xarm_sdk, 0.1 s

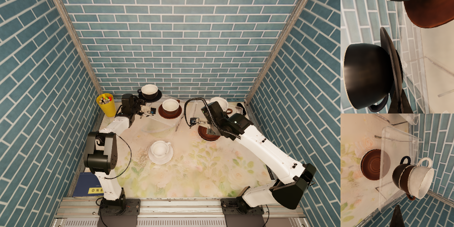R 326 -159 290, 71 -11 -70, 69 -10 72, 0. L 544 210 211, 86 -36 -36, -32 17 -93, 3. Camera -132 57 892, 65 -1 -76, -1 -100 0
right.set_servo_cartesian([326.0, -158.7, 290.3, 134.3, 0.2, 81.4])
right.set_gripper_position(0)
left.set_servo_cartesian([543.8, 210.3, 210.9, -111.3, 1.4, -113.5])
left.set_gripper_position(27)

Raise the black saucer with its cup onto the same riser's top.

right.set_servo_cartesian([325.9, -158.7, 290.3, 134.3, 0.2, 81.4])
left.set_servo_cartesian([549.4, 202.2, 201.0, -110.8, 0.5, -117.9])
left.set_gripper_position(0)
